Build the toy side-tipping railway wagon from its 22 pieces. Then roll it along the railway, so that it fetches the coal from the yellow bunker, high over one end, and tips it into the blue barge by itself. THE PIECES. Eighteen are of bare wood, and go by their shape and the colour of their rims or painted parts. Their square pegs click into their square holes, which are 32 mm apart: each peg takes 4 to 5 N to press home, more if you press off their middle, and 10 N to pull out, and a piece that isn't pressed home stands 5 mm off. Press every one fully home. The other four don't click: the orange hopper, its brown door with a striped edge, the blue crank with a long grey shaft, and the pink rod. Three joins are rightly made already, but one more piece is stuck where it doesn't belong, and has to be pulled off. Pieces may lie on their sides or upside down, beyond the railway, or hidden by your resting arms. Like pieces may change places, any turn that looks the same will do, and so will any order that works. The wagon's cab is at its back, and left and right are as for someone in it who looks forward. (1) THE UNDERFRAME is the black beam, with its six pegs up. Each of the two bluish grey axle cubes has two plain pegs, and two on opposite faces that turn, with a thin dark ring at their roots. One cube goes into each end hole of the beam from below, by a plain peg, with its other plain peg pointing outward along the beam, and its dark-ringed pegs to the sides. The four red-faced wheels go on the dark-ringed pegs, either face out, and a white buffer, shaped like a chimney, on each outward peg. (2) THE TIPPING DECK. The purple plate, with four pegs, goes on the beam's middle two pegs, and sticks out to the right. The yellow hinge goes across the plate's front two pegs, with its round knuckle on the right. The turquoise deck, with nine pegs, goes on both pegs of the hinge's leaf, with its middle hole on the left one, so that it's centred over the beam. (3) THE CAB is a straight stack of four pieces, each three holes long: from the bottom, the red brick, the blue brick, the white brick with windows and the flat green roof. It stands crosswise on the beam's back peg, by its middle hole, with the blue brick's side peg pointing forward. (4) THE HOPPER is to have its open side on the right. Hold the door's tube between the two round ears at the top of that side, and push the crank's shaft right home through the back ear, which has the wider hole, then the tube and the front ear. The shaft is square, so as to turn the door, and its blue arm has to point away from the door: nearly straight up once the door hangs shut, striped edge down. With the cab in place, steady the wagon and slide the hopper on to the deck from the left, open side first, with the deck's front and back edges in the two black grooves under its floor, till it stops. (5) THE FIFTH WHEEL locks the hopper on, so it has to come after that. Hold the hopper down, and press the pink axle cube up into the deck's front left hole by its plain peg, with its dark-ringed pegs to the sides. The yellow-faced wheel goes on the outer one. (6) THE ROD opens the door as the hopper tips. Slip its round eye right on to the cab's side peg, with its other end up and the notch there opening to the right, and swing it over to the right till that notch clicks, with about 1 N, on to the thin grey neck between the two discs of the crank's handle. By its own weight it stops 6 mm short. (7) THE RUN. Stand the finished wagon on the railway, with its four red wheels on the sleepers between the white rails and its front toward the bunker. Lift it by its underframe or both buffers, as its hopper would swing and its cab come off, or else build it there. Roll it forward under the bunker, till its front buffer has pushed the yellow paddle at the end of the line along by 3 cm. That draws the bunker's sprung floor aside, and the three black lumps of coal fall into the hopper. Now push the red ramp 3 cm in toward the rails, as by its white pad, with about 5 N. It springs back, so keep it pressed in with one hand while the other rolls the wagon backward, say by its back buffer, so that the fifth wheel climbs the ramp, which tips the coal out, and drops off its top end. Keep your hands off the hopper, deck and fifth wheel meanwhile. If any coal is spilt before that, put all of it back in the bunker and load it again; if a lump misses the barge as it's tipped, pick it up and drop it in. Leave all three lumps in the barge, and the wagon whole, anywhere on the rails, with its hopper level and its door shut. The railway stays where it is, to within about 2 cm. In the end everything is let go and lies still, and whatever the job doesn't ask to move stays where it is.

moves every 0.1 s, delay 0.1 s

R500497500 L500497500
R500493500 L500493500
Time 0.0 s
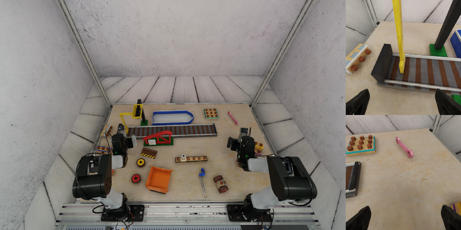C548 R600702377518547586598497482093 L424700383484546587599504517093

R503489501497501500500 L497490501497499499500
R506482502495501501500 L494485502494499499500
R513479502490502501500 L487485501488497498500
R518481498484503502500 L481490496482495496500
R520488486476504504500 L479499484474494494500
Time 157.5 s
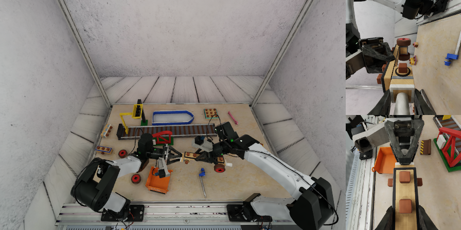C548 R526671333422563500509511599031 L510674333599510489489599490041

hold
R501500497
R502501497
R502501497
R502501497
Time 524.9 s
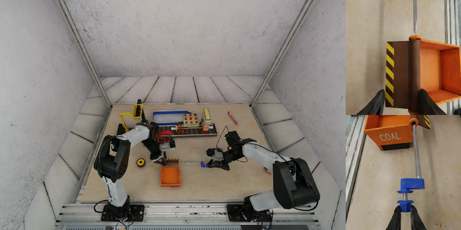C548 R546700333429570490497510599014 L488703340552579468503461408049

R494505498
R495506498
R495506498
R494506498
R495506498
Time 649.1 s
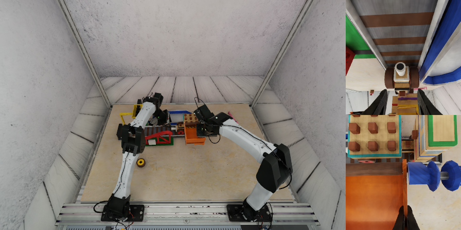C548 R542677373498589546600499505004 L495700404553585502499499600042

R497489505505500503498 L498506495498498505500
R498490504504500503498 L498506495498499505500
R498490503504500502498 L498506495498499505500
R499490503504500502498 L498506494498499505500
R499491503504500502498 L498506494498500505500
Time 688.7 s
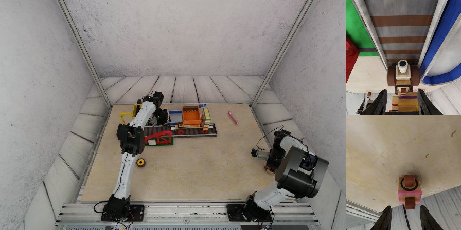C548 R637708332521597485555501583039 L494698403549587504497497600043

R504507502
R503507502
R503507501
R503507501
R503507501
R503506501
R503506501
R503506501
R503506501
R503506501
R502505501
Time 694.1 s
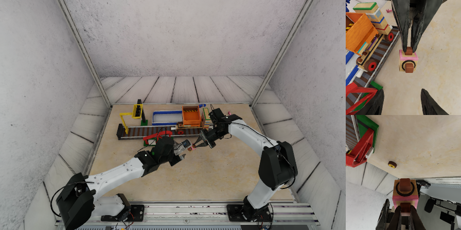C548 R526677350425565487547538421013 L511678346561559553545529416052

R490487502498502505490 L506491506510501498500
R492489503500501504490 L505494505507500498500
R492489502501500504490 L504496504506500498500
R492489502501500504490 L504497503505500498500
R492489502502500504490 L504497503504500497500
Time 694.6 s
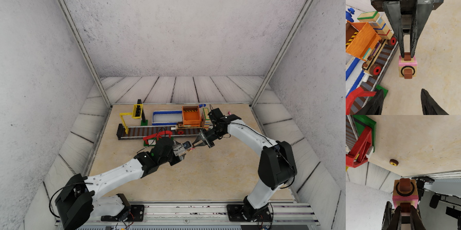C548 R524677350424563486544535417013 L512676346562556555542536417052

R492489502502500504490 L504497503504499497500
R492489502502499504490 L504498503504499497500
R493489502502499504490 L504498503504499497500
R493489502502499504490 L504498502504499497500
R493489502502499504490 L504498502504499498500
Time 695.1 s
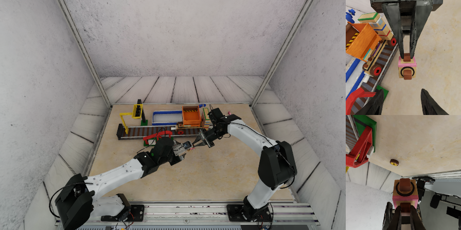C548 R524676350423563486543535417013 L512676346562555556542536417052

R493490501502499504490 L504498502504499498500
R493490501502499504490 L504498502503500498500
R493490501502499504490 L504498502503500498500
R493490501502499504490 L504498502503500497500
R493490501502499504490 L504498502503499497500
R494491502502499504490 L503498503503499498500
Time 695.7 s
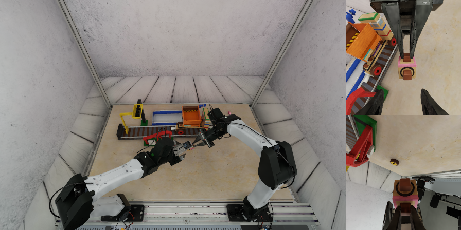C548 R524676350423562486543535417013 L512676346562555556543536417052

R496492502502500503490 L503498503504499498500
R498494502 L504498502503500498500
R499496501 L504498502503500498500
R499497500 L504498502503500497500
R499497500 L504498502503499498500
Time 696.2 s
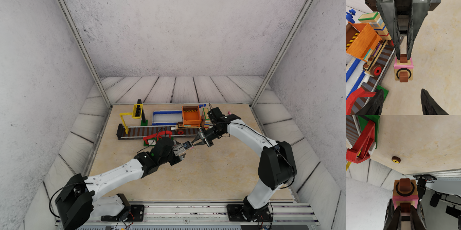C548 R523675350422560486543537418013 L512676346562555556543536417052

R499497500 L503498503503499498500
R500497500 L503498503503499498500
R500497500 L504498502503500498500
R500497499 L509503507503500497500
R500497499 L514506510503500497500
R500497500 L517509513503500496500
R500497500 L515507511503499497500
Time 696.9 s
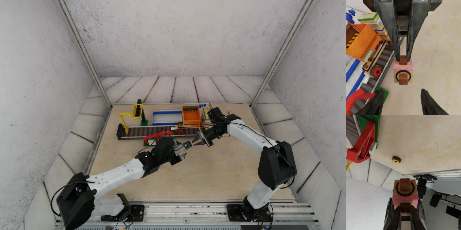C548 R522675350421560487543537418013 L513677347562555556543536417052

R500497500 L514502510504500496500
R500497499 L514499510505500495500
R500497499 L514500510504500495500
R500497500 L514501510504500495500
R500497499 L514501510504500495500
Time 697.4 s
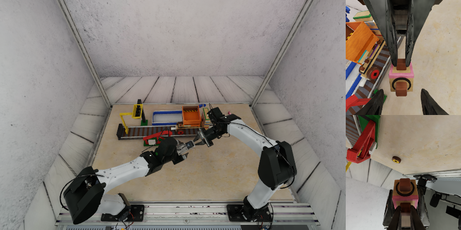C548 R522675350421560487543537418013 L516681350562555556543536417052

R500497499 L514500510504500495500
R500497500 L513499509503500496500
R500497500 L511497507503500496500
R500497499 L510495506503500496500
R500497499 L510493506504500495500
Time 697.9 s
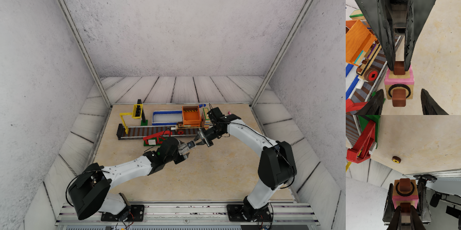C548 R522675350421560487543537418013 L517683351562555556543536417052

R500497500 L510493506504500495500
R500497500 L509493505503500495500
R500497500 L509494505503500496500
R500497500 L509495505503500496500
R500497499 L509495505503500496500
R500497499 L509495505503500496500
R500497500 L508495505503500496500
R500497500 L508495505503500496500
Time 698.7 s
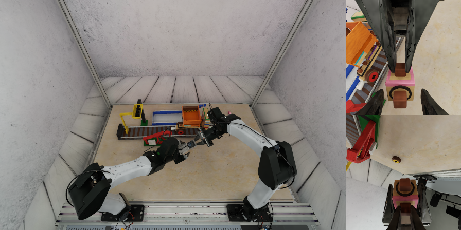C548 R522675350421560487543537418013 L518683351563554556543536417052

R500497500 L507495504503500496500
R500497500 L507494503503500496500
R500497500 L506495503502500497500
R500497500 L506496503502500497500
R500497500 L506496503502500497500
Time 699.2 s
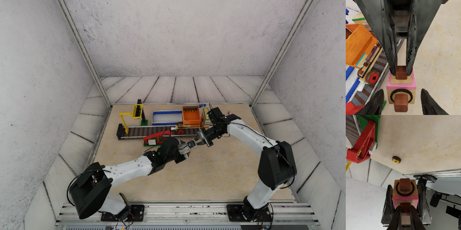C548 R522675350421560487543537418013 L518682352563553557543537418052

R500497500 L506496503502500497500
R500498500 L506496502502500497500
R500498499 L506496503502500497500
L505496502
L505497502
L504497501
L504497501
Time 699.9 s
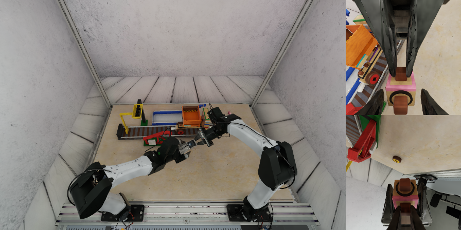C548 R522674350421560487542538418013 L519682352563552557543537418052

L504497501
L504497501
L504497501
L504497501
L504498501
L503499500
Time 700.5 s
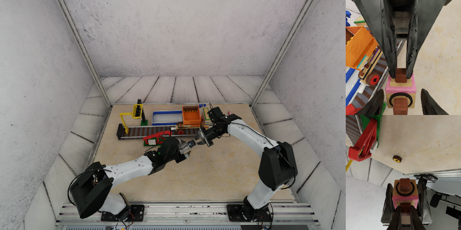C548 R522674350421560487542538418013 L519681353564551557544537418052

hold
hold
hold
hold
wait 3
L499500501500499500460
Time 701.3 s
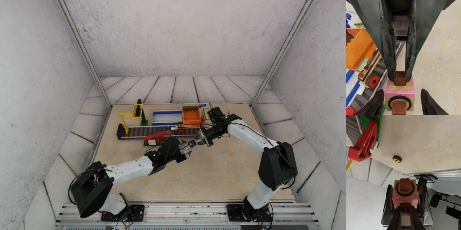C548 R522674350421560487542538418013 L520681352565550557544537418052

L499500501500499500460
L500500500500500500466
L500500500499500500470
L500500500499500500470
L500500500499500501470
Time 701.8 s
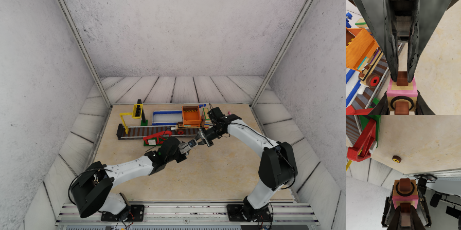C548 R522674350421560487543538418013 L520681353564550558544537418031

R500500501500500500524
R500500501500500500524
R500500501500500500519
hold
hold
L499502500
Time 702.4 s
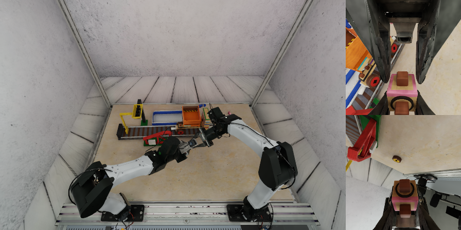C548 R522674350421560487543538418035 L520681353564550558544537418031

L499502500
hold
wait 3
R503498501
R505496502
R511491503
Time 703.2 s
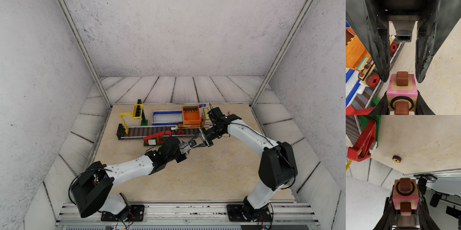C548 R522674350421560487543538418035 L520681353564551557544537418031

R516486504
R521480506505498498500
R522477505509496497500
R519474506519493493500 L502501505501496498490
R518474507527492488500 L503502511501492498490
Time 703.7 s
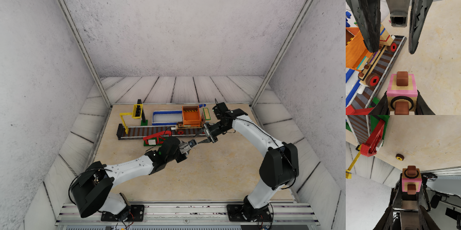C548 R527666353421560490543542420035 L520681353564551557544537418031

R517479515535490482500 L506505524503482494490
R517482524540489479500 L509504534505473491490
R516493535541488475500 L509502541507465486490
R516503543541488471500 L506499544510459481490
R516505551541488468500 L500496541512456477490
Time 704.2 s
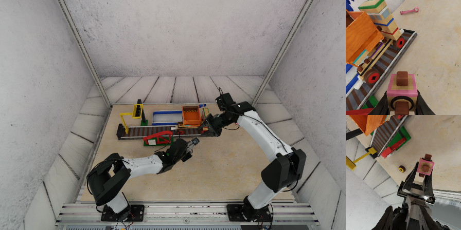C548 R532658360433574509560561448035 L524689361551550570562535430031

R516506558541489466500 L496496536514455474490
R516502563541490465500 L490497527515455471490
R518497564540491464500 L486498520517455469490
R518493566540492462500 L482499514517459470490
R517491567539493460500 L480499512516463472490
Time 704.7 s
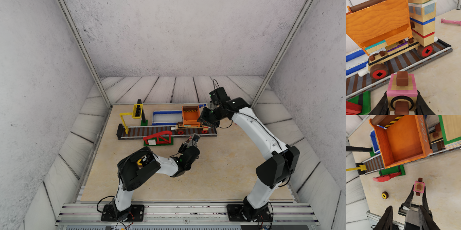C548 R535658376458583537586549485035 L525696371520531593593523472031

R515502566533494461500 L480497515514471477490
R513510565529496462500 L482495518511478482490
R512520558522498469500 L485494517508485488490
R510523550517500475500 L487495515505490493490
R508518537513501483500 L487497511503493496490
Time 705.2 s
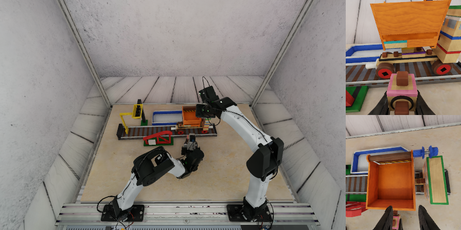C548 R538662395486579559599514505035 L523697376501516599600503499031

R506515527509502489500 L489500507502494499490
R505511518507502493500 L491502503501496500490
R504507515505502495500 L492503501501496500490
R504507512504502495500 L492503501501496501490
R504506511504502495500 L492504501501496501490
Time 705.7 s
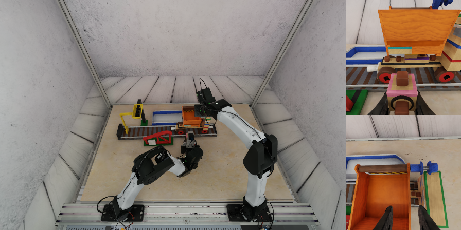C548 R539665401491576564600506507035 L522696379499515599600500501031

R504506510503502495500 L492504501500496501490
R504507510503502495500 L492504501500496501490
R504507509503502496500 L492503501500496501490
R504507509503502496500 L492503501500497502490
R504507509502503496500 L492503501500497502490
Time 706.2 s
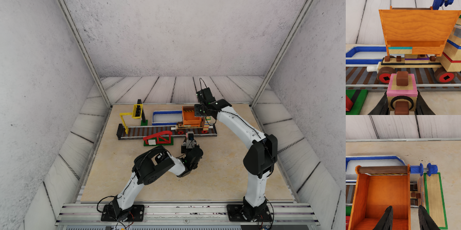C548 R539665402491575565600505507035 L522696379498514599600499502031

R504507508502503496500 L492503501500497502490
R504507508502503496500 L492503501500497502490
R504507508502503496500 L492503501500497502490
R504507508502503496500 L492503501500497502490
R504507508502502496500 L493504500500497501490
R503506508502502496500 L495504499
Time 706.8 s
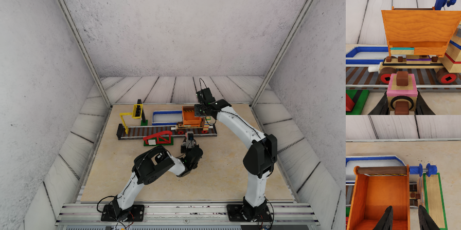C548 R539665402493575565600504506035 L521695379497514599600499503031

R502504506502501497500 L497504499
R502501504 L497504499
R501500504 L498504499
R501501503 L498504499
R501501503 L498504499
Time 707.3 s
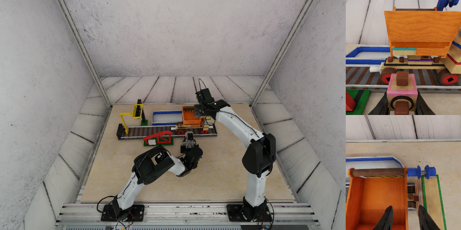C548 R540666403495575566600502505035 L521695379496514599600500504031

R501501503 L498504499
R501501502 L498504499
R501501502 L498504499
R501501502 L498503499
R501501502 L499502499
R501501502 L499502499
R500502502 L499502499
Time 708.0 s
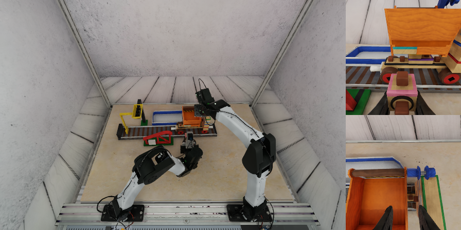C548 R540666403495575566600502505035 L520696379495514599600500505031

R500502501 L499502499
L499502499
L499502499
L499501499
R500510504499500500484 L499502499
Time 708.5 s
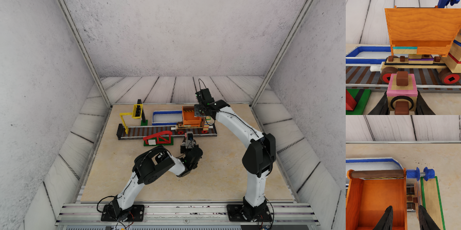C548 R540666404496574567600501505035 L520696379495514599600500505031

R500517508499500500484
R500520509499500500490
R501519510
R500514509
R500509509
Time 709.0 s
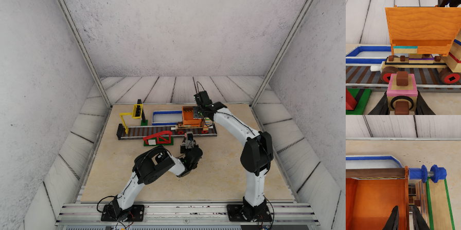C548 R539672405496575566600500506020 L520696379495514599600500505031

R501508508
R502507506
R503508506
R503509506
R503510507
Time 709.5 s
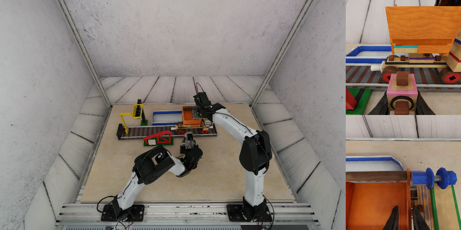C548 R539675407496574567600500506020 L520696379495514599600500505031

R502508505
R502506504
R502503503
R502502502
R502502502
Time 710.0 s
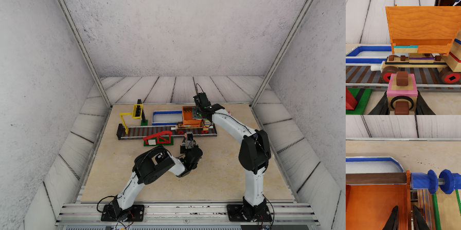C548 R539676408496574567600500506020 L520696379495514599600500505031

R502502502
R502503502
R502503502
R502503502
R502503502
R503503502
R502502501
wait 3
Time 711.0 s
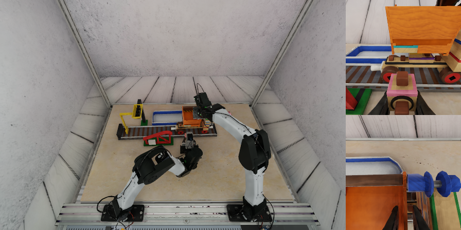C548 R540677409496574567600500505020 L520696379495514599600500505031

R499501499499499500481
R499500500499500500481
R499500500499500500494
hold
hold
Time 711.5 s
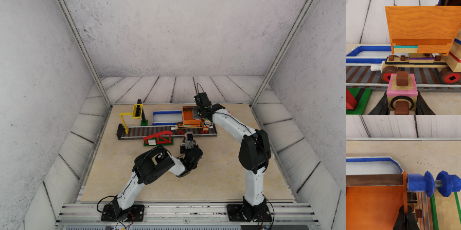C548 R540677409496575567600501505004 L520696379495514599600500505031

hold
R500500502497500500498 L499500505
R500500503495500500498 L499500510
R501499504492500500498 L499500514
R501499504490500500498 L500499518
R502500501492500500498 L503495515
R502500499492500500498 L506493514
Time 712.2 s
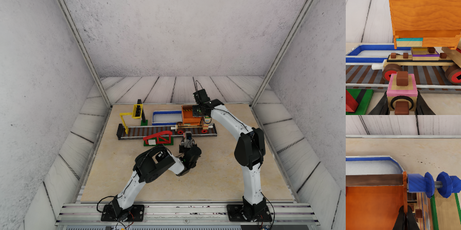C548 R539677411496579561600501505004 L518699382493515599600502507031

R502499497491500500498 L506492512
R502499498492500499498 L506493512
R502500497493500500498 L505493513
R502499494494500500498 L505494514
R503500494495500500498 L505494513
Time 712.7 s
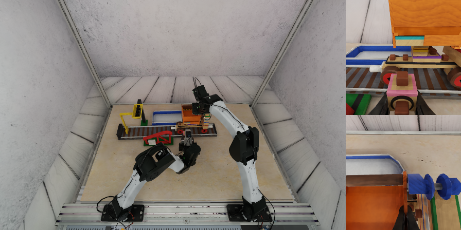C548 R539677413496583556600501506004 L518699384493515599600501506031

R502500494496500500498 L505494511
R502500494497500500498 L505493509
R503500495497500500498 L506493507
R502500495 L506493506
R502500495 L505493506
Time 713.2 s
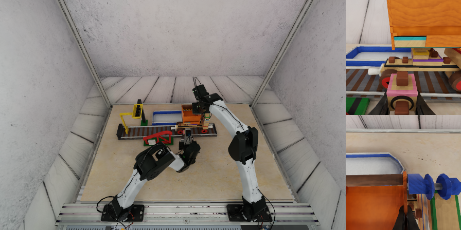C548 R539676412496584554600501506004 L518699386494515599600501506031

R502500496 L505493506
R502500496 L505493506
R502500496 L505494506
R502500496 L505493506
R502500497 L504495505
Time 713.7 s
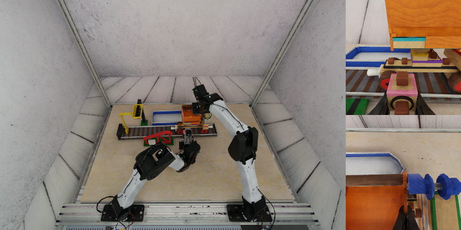C548 R539676412496584554600501506004 L518698387494515599600501506031

R502500496 L503496504
R502500497 L503496503
R502500497 L503496503
R502500497 L503496503
R502500497 L503496503
R502500497 L503496503
R502500497 L502497503
R502500497 L501498502
R502500497
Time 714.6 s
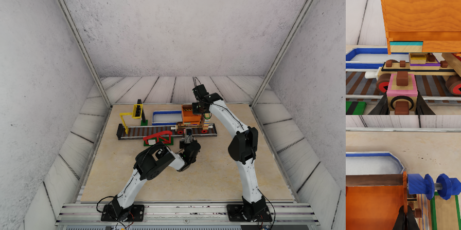C548 R539676412496585553600501506004 L519697387495514599600500505031

R502500498
hold
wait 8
L500500504
L500500507
L499501509
